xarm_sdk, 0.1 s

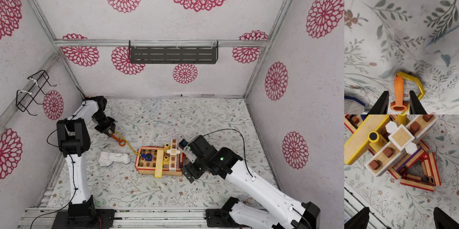R 172 -139 172, 32 30 -90, 69 -72 0, 91. L 432 307 30, -10 -14 -98, 83 -57 0, 29. Camera -130 -65 890, 63 1 -77, 0 -100 -1
right.set_servo_cartesian([172.2, -139.5, 171.5, -179.9, -26.0, 43.6])
right.set_gripper_position(841)
left.set_servo_cartesian([432.0, 307.3, 29.9, -179.8, 10.1, 55.6])
left.set_gripper_position(273)

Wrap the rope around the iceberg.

right.set_servo_cartesian([172.5, -139.2, 171.7, -180.0, -26.1, 43.6])
right.set_gripper_position(847)
left.set_servo_cartesian([434.8, 310.0, 16.0, -180.1, 9.9, 55.1])
